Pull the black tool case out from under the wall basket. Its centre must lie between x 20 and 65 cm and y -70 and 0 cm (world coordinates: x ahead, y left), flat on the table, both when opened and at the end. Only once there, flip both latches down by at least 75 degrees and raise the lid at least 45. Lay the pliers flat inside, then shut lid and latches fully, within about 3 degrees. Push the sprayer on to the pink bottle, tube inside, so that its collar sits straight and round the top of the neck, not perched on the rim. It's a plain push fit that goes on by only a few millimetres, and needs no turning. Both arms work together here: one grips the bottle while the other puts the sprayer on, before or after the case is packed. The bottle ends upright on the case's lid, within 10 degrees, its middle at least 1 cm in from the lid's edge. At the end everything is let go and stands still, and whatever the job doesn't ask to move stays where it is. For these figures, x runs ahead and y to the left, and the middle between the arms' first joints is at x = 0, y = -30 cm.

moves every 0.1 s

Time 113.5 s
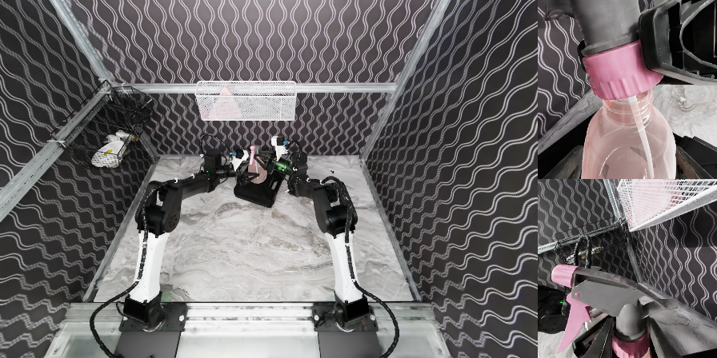C550 R482641403409483537530532590030 L482667405595514528527506404078

R501529498494496497490 L499555481476500507490
R501529499494496497490 L499555481476500507490
R501529499494497498490 L499555481476500507490
R491528489495493497490 L499555481476500507490
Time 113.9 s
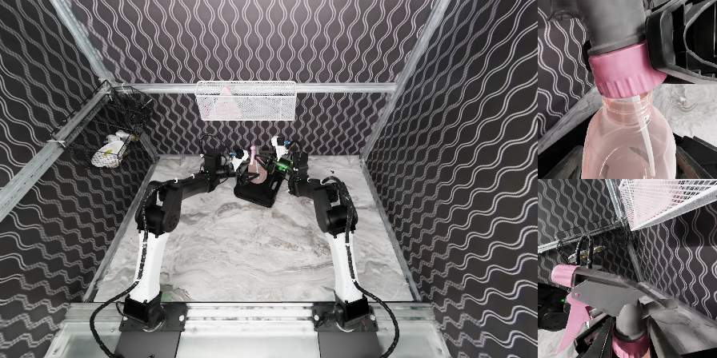C550 R482641402408483536529531590030 L482667405595514528527506404078

R481528480496490497490 L500555481475500507490
R481528481496490497490 L499555481475500507490
R481528483495490496490 L499555482476499507490
R482525485502490495490 L499555482476499507490
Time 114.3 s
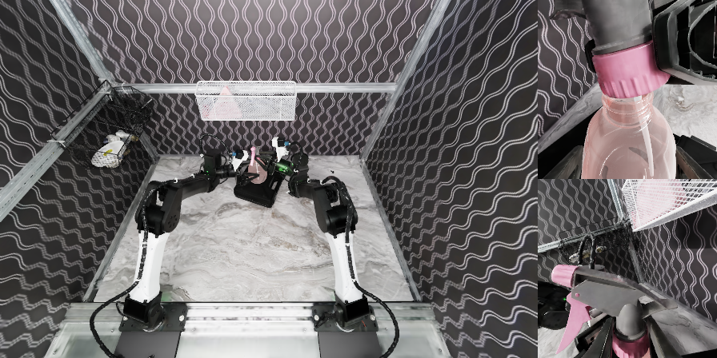C550 R482641401408482535529530591030 L482667405595514526526506404078

R482523486510490493490 L499555482476499507490
R482522486516490492490 L499555483476499507490
R483522486520490491490 L499555483476498507490
R485526489520492491490 L499555483476498507490
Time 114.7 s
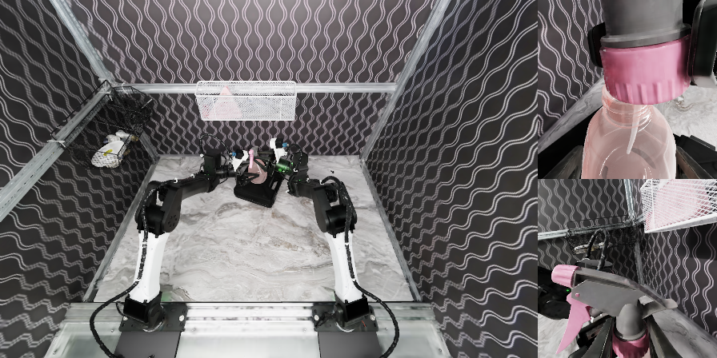C550 R481641399406481529527516595030 L482667405596514526526506404078

R488526491520493492490 L498555483476498507490
R489526493514494493490 L498555484476498507490
R490526494507495495490 L498555484476498507490
R493534499498496495490 L498555484476498507490
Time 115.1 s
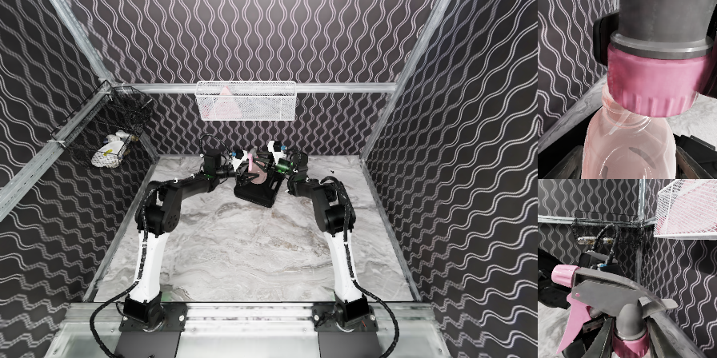C550 R480641397405481525526496597030 L482667405596514526526506404078

R495541503493497495490 L498555484476498507490
R496546505490498495490 L498555483476498507490
R497550507487499495490 L499555483476498507490
R498552508486499495490 L499555483476498507490
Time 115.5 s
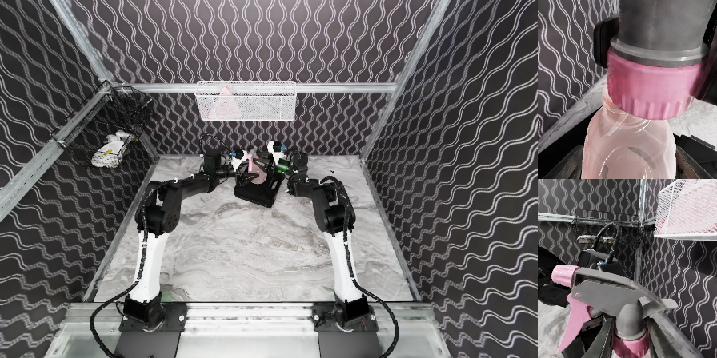C550 R480642398405481525526495596030 L482668405596514526526506404078

R498554508485499495490 L498555484476498507490
R500555510483501495490 L498555484476498507490
R501556512481502496490 L498555484476498507490
R502558514480503496490 L499555483476498507490
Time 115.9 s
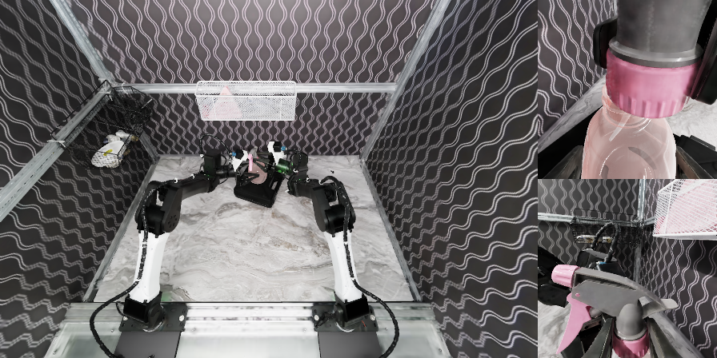C550 R480642398405481525527495596030 L482668405595514526526505404078

R503560515478504496490 L498554483476498508490
R503560514478504496490 L498554483476499508490
R502559513479503496490 L498554483476499507490
R502558512480503496490 L499554483476499507490
